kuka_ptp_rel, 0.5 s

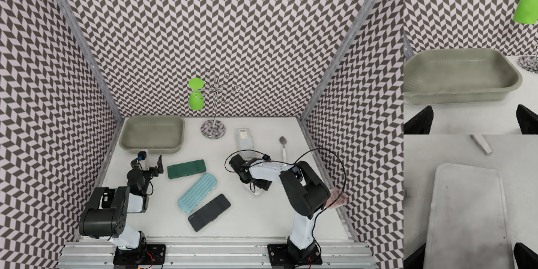R joints 32 110 61 -42 45 73, 329 -240 24, 37 -60 -71, -70 -68 21, 92. L joints 2 90 15 68 5 0, 381 303 121, 99 -6 -13, -6 -100 2, 93. Camera -117 57 897, 63 0 -77, 0 -100 0

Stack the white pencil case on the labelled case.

R: PTP_REL {A1 -0.61, A2 -2.48, A3 -7.53, A4 12.62, A5 -1.51, A6 -0.66}
R: GRIP(52.1)
